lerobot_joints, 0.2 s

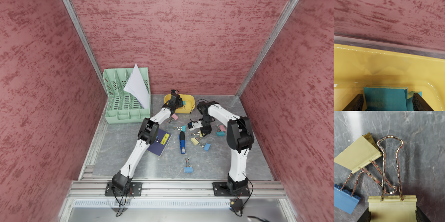R joints 17 119 93 -72 -3 -74, 339 -191 47, -16 -2 -99, 99 0 -16, 48. L joints -29 162 140 -8 -6 -30, 644 -34 33, 80 -32 -51, -13 -92 38, 61. Camera -118 71 886, 61 -1 -79, 0 -100 1
{"right_j1.pos": 17.1, "right_j2.pos": 119.5, "right_j3.pos": 92.6, "right_j4.pos": -72.2, "right_j5.pos": -3.0, "right_j6.pos": -73.5, "right_grip.pos": 52, "left_j1.pos": -28.8, "left_j2.pos": 162.3, "left_j3.pos": 140.2, "left_j4.pos": -8.4, "left_j5.pos": -5.7, "left_j6.pos": -29.8, "left_grip.pos": 66}

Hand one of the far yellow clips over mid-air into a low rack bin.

{"right_j1.pos": 17.2, "right_j2.pos": 117.1, "right_j3.pos": 94.3, "right_j4.pos": -73.8, "right_j5.pos": -2.6, "right_j6.pos": -73.4, "right_grip.pos": 38, "left_j1.pos": -29.2, "left_j2.pos": 155.7, "left_j3.pos": 135.8, "left_j4.pos": -9.1, "left_j5.pos": -7.4, "left_j6.pos": -30.4, "left_grip.pos": 66}
